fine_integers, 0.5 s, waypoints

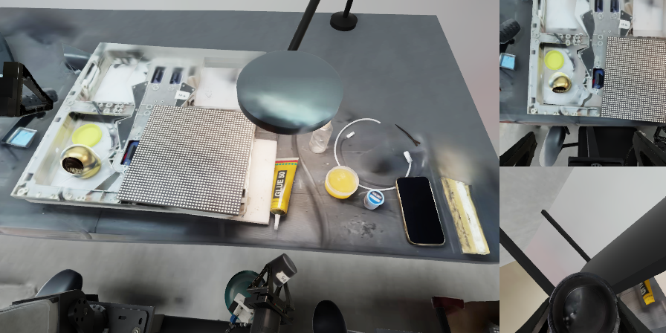R 129 -28 -113, 92 -17 -34, 37 63 68, 59. L 271 362 303, 45 2 -89, 3 -100 -1, 93. Camera 49 9 566, 48 6 -87, 8 -100 -3
12897,-2821,-11287,9226,17108,4206,5928,27105,36174,30312,-30419,-480,-7259,9314

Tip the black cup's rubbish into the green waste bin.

10230,-3510,-6652,13821,18893,6891,4800,27097,36172,30319,-30420,-484,-7260,9320
